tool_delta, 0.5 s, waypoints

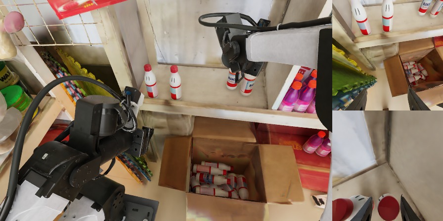R 243 420 534, 56 58 59, 73 -2 -68, 38. L -109 425 300, 30 64 71, 92 0 -39, 56. Camera 1043, -7 76 64, 100 10 0

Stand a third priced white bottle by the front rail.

R498500501500499499473 L500500500500500500501
